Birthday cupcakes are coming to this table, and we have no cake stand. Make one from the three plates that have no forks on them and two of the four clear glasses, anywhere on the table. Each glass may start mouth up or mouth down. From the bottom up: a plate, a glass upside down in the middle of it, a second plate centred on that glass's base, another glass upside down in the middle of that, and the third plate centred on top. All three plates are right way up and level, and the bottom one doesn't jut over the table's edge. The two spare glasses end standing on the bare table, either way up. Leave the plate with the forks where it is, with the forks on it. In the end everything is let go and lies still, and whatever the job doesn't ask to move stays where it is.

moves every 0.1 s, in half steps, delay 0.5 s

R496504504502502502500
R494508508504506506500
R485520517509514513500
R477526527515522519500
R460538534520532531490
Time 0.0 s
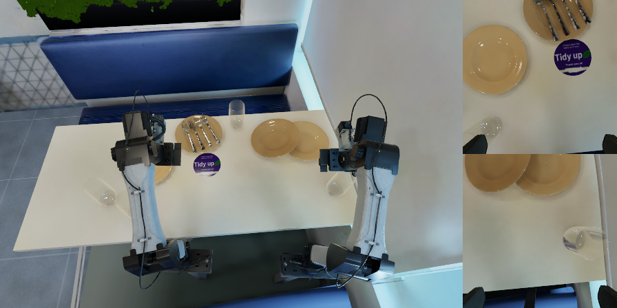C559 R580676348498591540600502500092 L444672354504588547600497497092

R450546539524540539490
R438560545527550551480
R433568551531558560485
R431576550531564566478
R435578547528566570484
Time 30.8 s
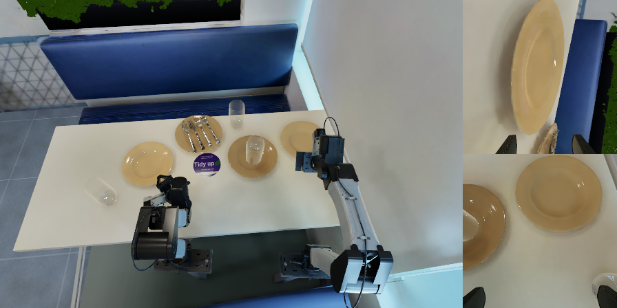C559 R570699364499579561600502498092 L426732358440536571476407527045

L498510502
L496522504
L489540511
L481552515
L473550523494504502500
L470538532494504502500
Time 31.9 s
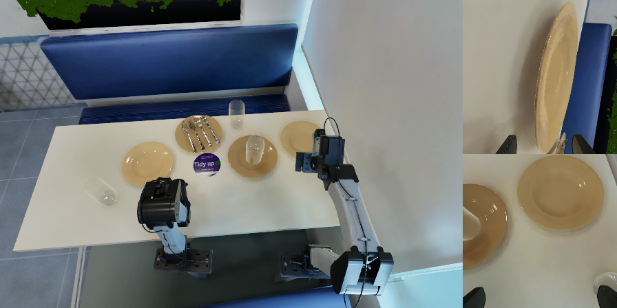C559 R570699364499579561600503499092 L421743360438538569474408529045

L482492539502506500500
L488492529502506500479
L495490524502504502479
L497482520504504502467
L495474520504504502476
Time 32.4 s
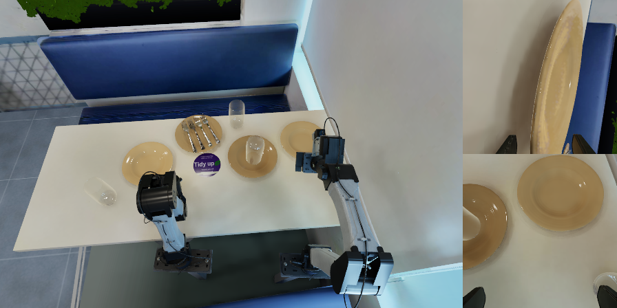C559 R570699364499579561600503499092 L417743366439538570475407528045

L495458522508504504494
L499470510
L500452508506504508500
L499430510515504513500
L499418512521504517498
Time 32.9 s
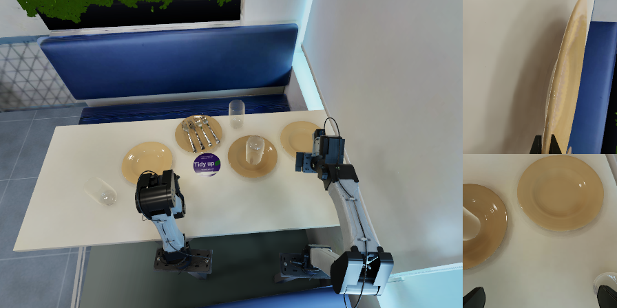C559 R570699364499579561600503499092 L415741369439536571475407525003

L497406514527502519498
L495416514525502519499
L495432510519500515499
L498452506511500511499
L498458506512498509499
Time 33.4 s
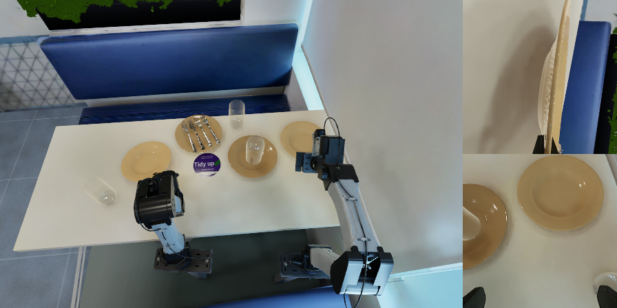C559 R570699364499579561600503499092 L416736368439534571478406526003

L498460508512498509499
L498464508510498507499
L500464508510500507499
L500464508512500507499
L500468508510500505499
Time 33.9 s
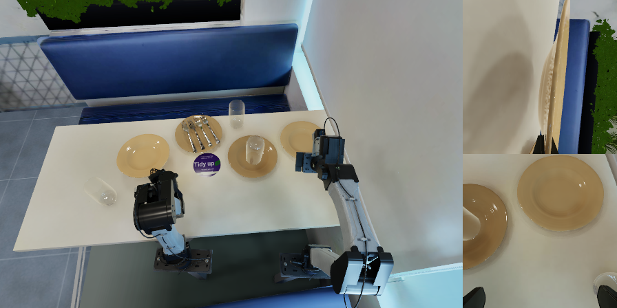C559 R570699364499579561600503499092 L415729369438526574484403520003

L500480506506500502499
L500488504
L500494504
L500496504
L500496504
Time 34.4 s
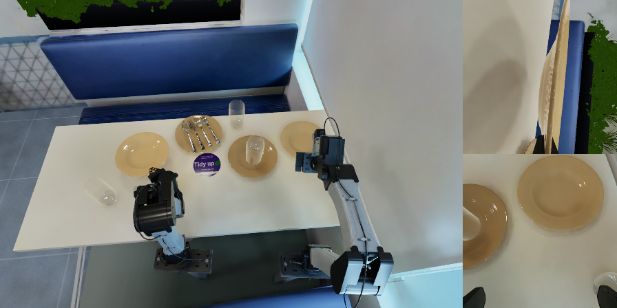C559 R570699364499579561600503499092 L415727369437523574486403517003

L500496504
L500498504
L500496504
L500498504
L500498504
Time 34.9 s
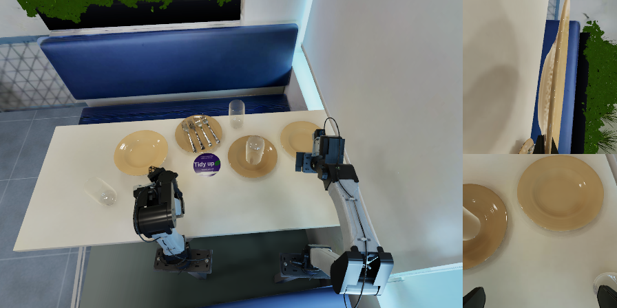C559 R570699364499579561600503499092 L415725369437521575486402516003

L500498504
L500498504
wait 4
L508498502500504500499
L516494505500506500499
L540484510500516498499
L559472515500526498499
L585454522504538498499
L607448528504548498499
L631440531502558498499
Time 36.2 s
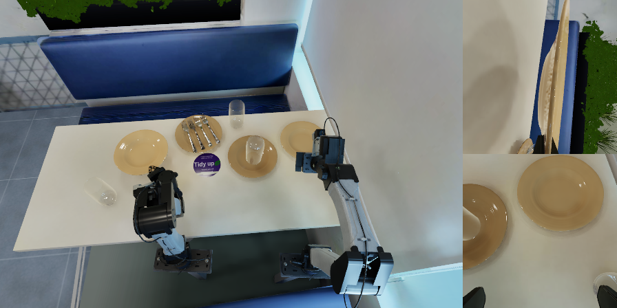C559 R570699364499579561600503499092 L415725370437521575487402516003

L646430536504566498499
L658416538508570498499
L662410538508572500499
L665412533506574500499
L665412529506574500499
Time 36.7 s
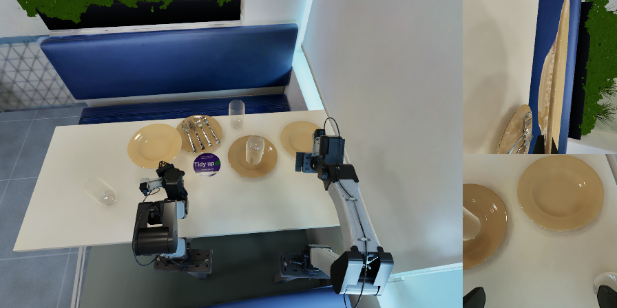C559 R570699364499579561600503499092 L432718373457523587489403521003

L669422521508574498499
L674430513508574498499
L664458505504568502499
L652486500498564504499
L629518493496554506499
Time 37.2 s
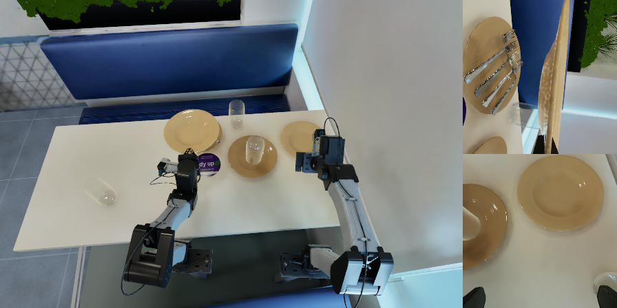C559 R570699364499579561600503499092 L460704380496522597497403522003

L611534488496544506499
L583548482498530504499
L561554483498520502499
L535554486498510504499
L517568485492506506499
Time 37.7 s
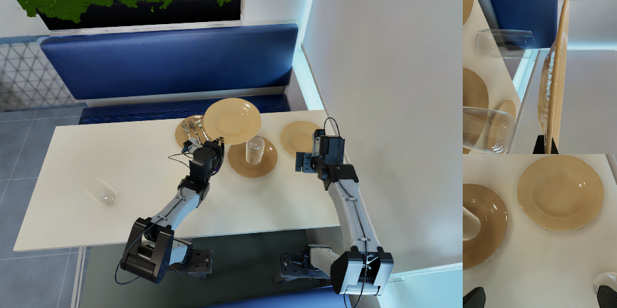C559 R570699364499579561600503499092 L491693383537518591504402518003

L507564484490504507499
L503550488492502506499
L501538490494502506499
L498538492494502506499
L498538492492502506499
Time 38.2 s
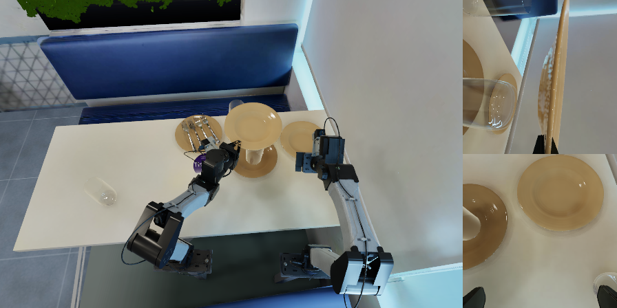C559 R570699364499579561600503499092 L506697381552516584507401514003

L498540492492502506499
L498532492494502504499
L498522494
L500506498
hold
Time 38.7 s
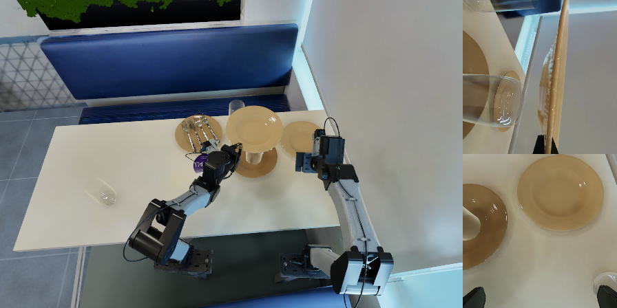C559 R570699364499579561600503499092 L507700380553517583508402515003

hold
hold
hold
hold
hold
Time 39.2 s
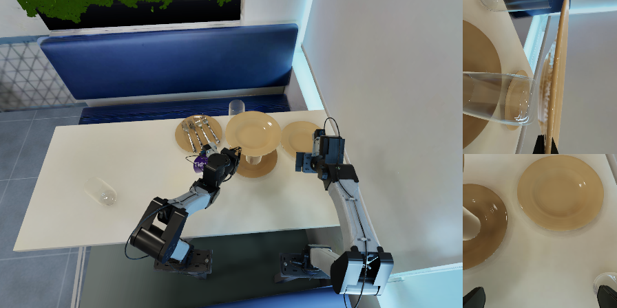C559 R570699364499579561600503499092 L506704380552521583510402518003

R506500494500502500500 L505504490
R513500489500504500500 L511508483
R529500475500512500500 L513518477
R546502464500520500500 L513524475
R567504447500530500500 L505524484
R582504434500536500500 L498526494496494502499
R592504427500542498500 L494520500496492502539
R594502425500544498500 L494510500498494500539
R584506432500540498500 L490508491496494500522
R575508440498536498500 L487512485494496502500
